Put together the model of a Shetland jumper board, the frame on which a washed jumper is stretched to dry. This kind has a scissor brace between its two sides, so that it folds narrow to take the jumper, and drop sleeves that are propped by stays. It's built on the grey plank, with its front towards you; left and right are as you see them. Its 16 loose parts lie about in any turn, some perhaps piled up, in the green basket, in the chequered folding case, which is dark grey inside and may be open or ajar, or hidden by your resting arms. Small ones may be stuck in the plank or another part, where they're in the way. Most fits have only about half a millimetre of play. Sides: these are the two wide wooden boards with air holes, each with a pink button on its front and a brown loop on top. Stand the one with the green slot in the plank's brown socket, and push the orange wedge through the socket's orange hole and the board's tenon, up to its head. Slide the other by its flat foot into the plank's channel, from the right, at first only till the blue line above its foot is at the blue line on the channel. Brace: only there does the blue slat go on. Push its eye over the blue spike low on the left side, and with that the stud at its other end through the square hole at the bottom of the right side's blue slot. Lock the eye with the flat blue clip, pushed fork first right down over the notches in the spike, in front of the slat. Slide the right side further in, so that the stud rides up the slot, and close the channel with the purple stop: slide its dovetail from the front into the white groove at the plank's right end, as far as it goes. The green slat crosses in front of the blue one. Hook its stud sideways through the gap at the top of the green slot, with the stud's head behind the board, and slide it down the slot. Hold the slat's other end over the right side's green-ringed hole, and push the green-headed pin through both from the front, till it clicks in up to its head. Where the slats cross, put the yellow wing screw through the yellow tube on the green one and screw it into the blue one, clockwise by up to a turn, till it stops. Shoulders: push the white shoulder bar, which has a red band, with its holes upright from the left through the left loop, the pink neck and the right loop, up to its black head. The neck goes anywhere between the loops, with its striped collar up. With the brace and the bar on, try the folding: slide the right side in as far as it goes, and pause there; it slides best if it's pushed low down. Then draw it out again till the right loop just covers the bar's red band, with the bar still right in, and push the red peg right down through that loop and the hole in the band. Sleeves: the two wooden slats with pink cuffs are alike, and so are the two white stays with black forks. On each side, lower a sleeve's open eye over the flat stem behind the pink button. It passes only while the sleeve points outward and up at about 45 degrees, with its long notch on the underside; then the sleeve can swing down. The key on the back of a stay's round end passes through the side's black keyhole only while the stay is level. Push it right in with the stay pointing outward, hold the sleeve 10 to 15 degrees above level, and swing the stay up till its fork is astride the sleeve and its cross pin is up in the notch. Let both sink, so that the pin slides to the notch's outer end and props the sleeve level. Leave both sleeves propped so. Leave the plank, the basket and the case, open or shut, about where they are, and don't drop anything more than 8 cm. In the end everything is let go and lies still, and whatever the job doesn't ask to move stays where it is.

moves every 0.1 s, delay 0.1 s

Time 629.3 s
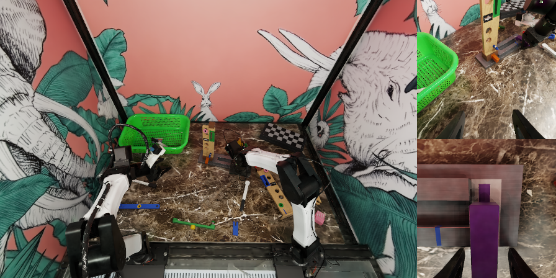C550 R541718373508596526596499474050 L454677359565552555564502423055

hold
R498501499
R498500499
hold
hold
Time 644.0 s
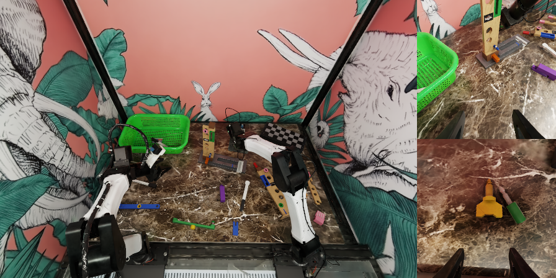C550 R543709409513583554597500476052 L454677359565553555564502423055

R508494517506503499500
R507495516506503499500
R507496516506502499500
R506496516505502499500
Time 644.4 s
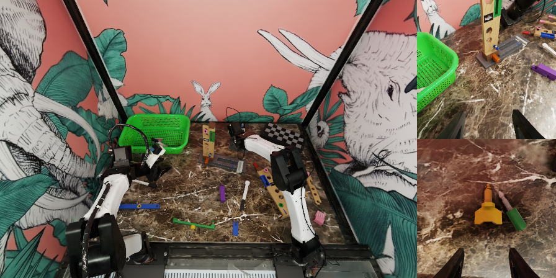C550 R543710412514583554597500475052 L454677359565553555564502423055

R506494514505502499500
R505492512505502499500
R505491510505502499500
R504491509505502499500
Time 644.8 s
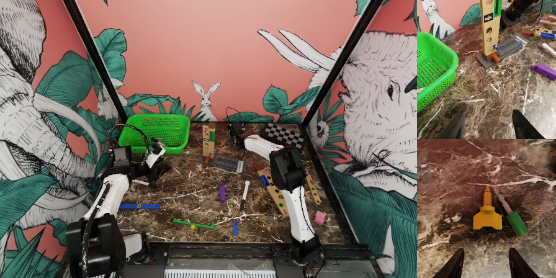C550 R544711413514583554597500476052 L454677359565553555564502423055

R504491509505502499500
R504491509505503499500
R504492508505502500500
R504493507504502500500
